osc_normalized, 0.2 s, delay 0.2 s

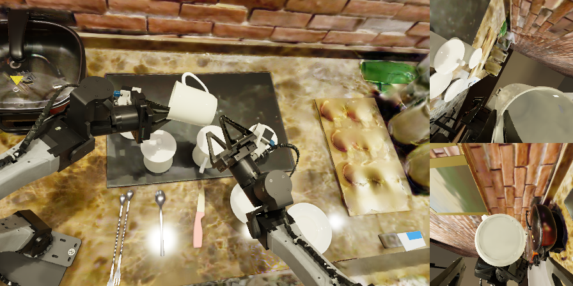R 325 -24 285, 62 78 12, 3 13 -99, 93. L 334 86 271, 59 -78 -24, 45 7 89, 9. Camera 1 14 862, 45 -7 -89, 25 -95 20

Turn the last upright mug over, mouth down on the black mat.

[0.024, 0.038, 0.015, 0.005, -0.006, -0.008, -1.00, 0.002, 0.005, -0.007, 0.007, 0.005, 0.006, 1.00]
